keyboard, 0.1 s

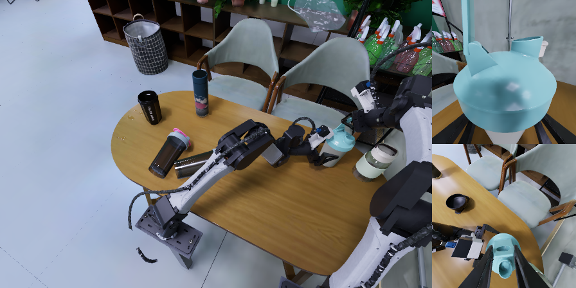R 452 497 507, -17 72 67, 96 -3 28, 34. L 444 635 492, 100 4 3, 3 -1 -100, 79. Camera 714, 0 78 63, 100 0 0

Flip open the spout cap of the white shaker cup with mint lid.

R> x2 L> x33
